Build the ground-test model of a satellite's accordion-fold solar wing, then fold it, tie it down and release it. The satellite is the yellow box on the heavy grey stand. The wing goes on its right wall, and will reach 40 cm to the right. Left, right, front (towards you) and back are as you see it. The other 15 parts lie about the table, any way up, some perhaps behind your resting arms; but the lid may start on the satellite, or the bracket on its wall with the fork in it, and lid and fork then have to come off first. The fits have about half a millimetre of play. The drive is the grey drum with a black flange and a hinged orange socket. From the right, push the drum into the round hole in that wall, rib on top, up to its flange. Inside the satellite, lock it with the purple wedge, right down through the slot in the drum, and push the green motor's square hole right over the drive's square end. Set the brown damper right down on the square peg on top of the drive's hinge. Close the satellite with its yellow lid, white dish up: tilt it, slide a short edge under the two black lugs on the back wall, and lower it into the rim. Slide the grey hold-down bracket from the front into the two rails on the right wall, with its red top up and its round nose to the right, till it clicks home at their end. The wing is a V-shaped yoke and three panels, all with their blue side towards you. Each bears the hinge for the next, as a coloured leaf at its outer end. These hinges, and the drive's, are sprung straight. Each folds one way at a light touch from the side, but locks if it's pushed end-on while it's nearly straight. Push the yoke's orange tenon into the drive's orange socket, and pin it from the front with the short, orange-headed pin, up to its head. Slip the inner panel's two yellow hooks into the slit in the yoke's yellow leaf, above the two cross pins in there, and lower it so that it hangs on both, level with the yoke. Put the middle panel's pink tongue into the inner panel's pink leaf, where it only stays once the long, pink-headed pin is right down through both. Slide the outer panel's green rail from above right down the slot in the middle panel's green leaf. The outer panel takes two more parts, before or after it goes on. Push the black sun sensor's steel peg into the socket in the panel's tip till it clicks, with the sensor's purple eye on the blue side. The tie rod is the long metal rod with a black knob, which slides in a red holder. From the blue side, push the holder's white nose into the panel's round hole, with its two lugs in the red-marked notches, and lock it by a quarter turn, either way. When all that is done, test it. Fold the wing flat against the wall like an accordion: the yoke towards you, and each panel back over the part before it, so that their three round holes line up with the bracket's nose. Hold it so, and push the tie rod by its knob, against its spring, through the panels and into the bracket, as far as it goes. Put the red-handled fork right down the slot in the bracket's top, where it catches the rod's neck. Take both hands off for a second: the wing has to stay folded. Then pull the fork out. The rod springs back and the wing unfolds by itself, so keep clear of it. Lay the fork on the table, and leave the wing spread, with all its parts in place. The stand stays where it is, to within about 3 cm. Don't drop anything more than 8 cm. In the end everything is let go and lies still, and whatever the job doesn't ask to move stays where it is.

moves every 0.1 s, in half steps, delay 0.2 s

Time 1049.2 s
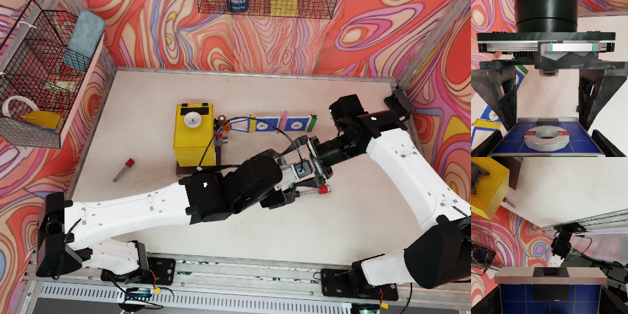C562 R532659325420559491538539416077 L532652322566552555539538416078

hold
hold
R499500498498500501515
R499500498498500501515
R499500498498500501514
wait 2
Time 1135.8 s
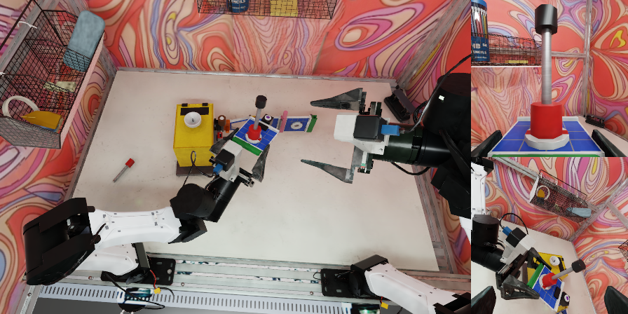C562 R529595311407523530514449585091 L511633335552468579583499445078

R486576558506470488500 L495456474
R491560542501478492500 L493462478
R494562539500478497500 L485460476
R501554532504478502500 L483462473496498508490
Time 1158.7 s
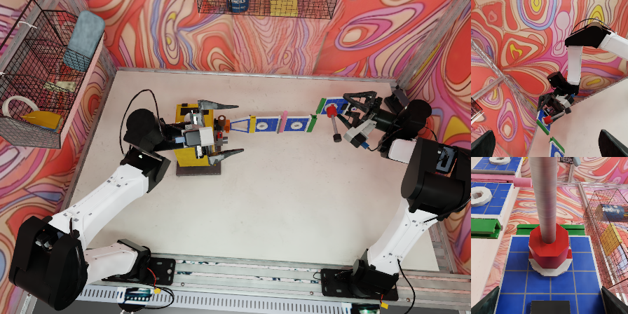C562 R577664382412499547499400496077 L504626334599486504512561421091

R500518507492506503490
R500520507492506503490
R500520507492506503490
R502516506495506504490
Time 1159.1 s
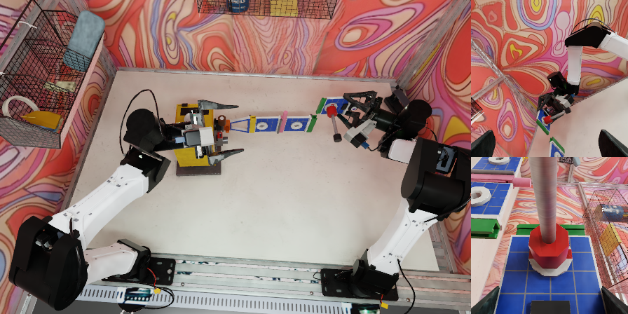C562 R577663382412499547499400496077 L504626334599486504512561421091

R502516506495506504490
R502516506495506504490
R502516506495506504490
R500516507495506504490
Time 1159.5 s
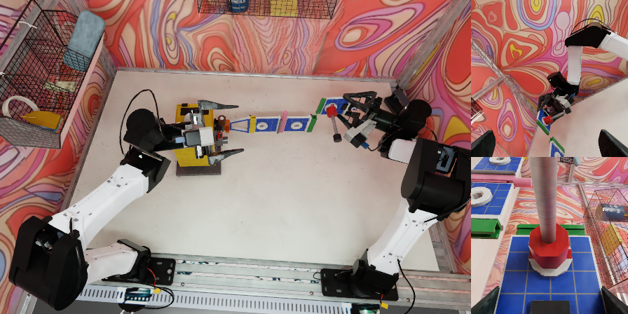C562 R577664382412500547499400497077 L504626334599486504512561421091

R499520506495506504490
R499524506494506502490
R499528506494506502490
R499530506492506503490
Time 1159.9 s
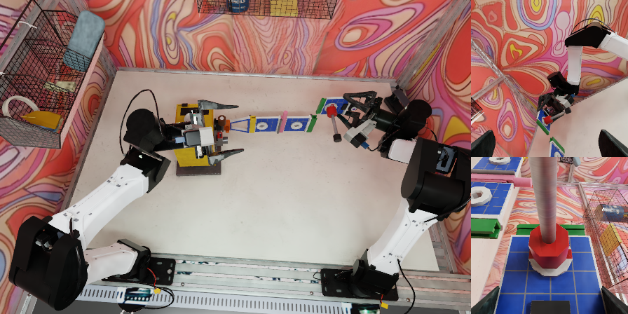C562 R577663382412499547498400496077 L504626334599486504512561421091

R499530506492506503490
R499530506492506503490
R498530507492506503490
R498532507492506503490
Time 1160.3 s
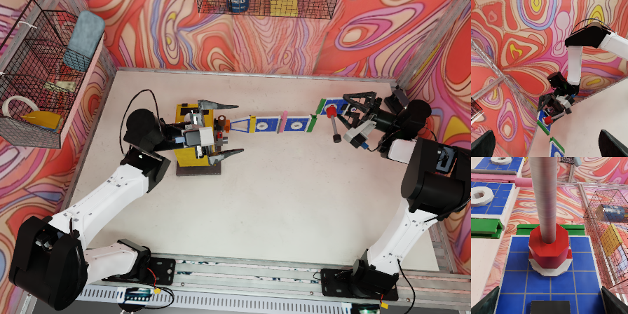C562 R577664382412500547498400496077 L504626334599486504512561421091

R498532507492506503490
R499532506492508503490
R500530507492508503490
R500528507494508505490
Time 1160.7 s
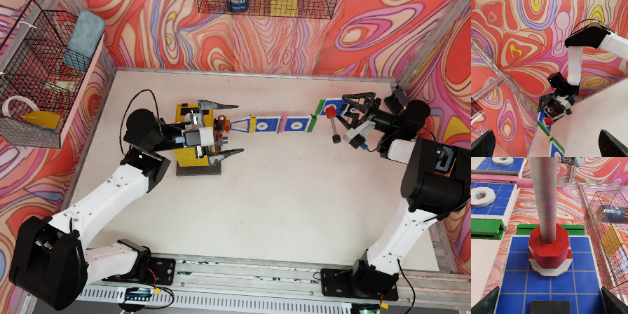C562 R577665382411500546498400495077 L504626334599486504512561421091

R500524507494506505490
R500524507494506505490
R499522506492506503490
R499520506492506503490
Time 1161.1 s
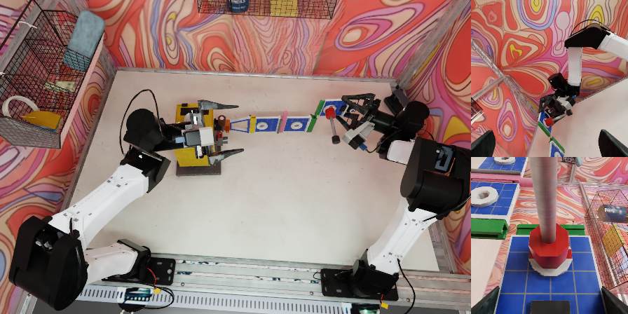C562 R577666382412500547498400495077 L504626334599486504512561421091

R499520506492506503490
R499518506495506504490
R499516506495506504490
R499516506495506504490
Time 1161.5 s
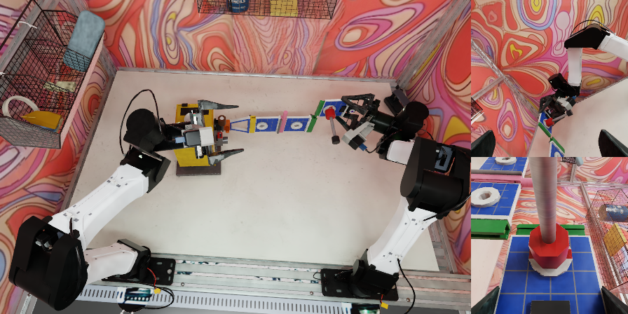C562 R577666382412500547498400496077 L504626334599486504512561421091

R499518506495506504490
R499518506492506503490
R499518506492506503490
R499518506492506503490
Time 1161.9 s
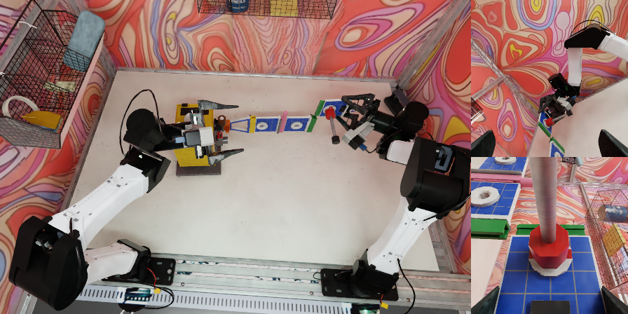C562 R577666382412500547498400496077 L504626334599486504512561421091

R499516506495506504490
R499516506495506504490
R499516506495506504490
R499516506495506504490
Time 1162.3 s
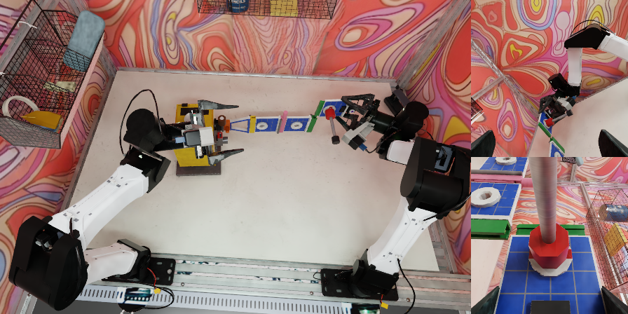C562 R577666382412500547498400496077 L504626334599486504512561421091

R499518506495506504490
R499518506495506504490
R499518506492506503490
R499520506492506503490
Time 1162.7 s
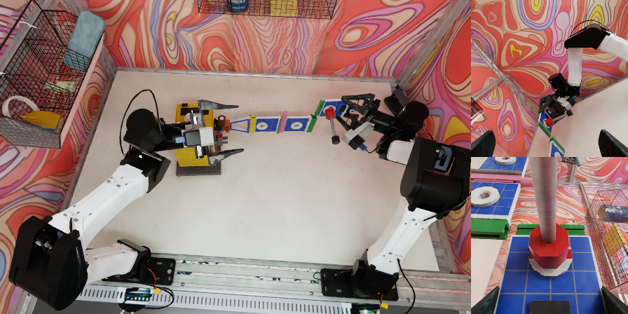C562 R577666382412500547498400495077 L504626334599486504512561421091

R501520504492506503490
R501518504494506505490
R499516506495506504490
R499516506495506504490
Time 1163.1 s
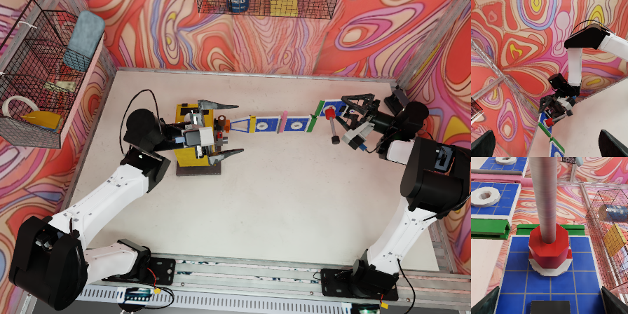C562 R577666382412500547498400496077 L504626334599486504512561421091

R501518504492506503490
R501520504492506503490
R499520506492506503490
R499518506495506504490
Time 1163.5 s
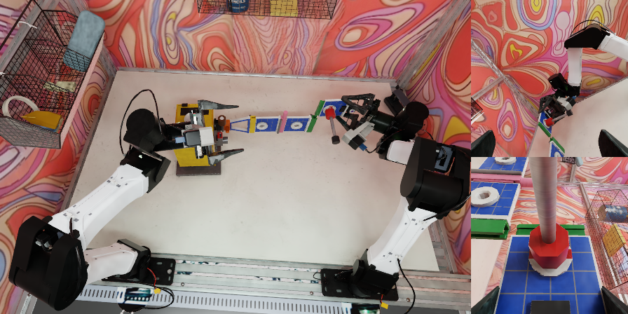C562 R577666382412500547498400496077 L504626334599486504512561421091

R501516504495506504490
R501516504495506504490
R499518506492506503490
R499518506492506503490
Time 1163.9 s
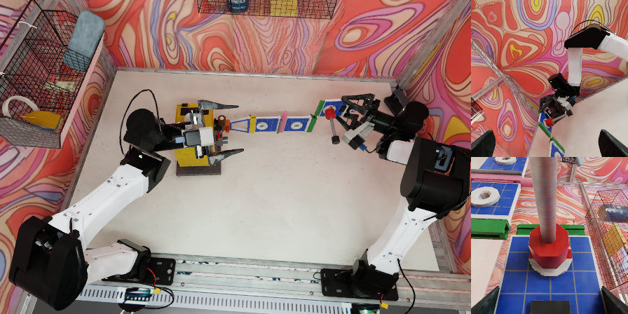C562 R577666382412500547498400496077 L504626334599486504512561421091

R499518506492506503490
R499516506495506504490
R499516506495506504490
R499516506497506502490
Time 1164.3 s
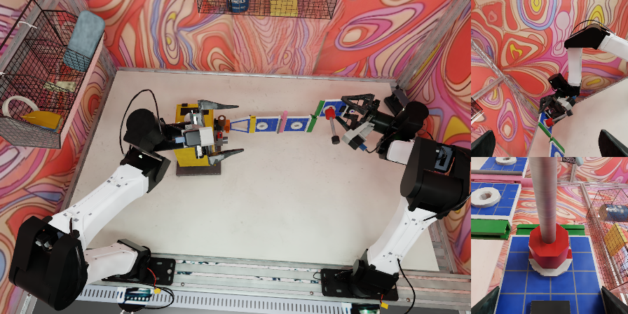C562 R577666382412500547498400497077 L504626334599486504512561421091

R501516504495506504490
R499516506495506504490
R499516506495506504490
R501518504492506503490
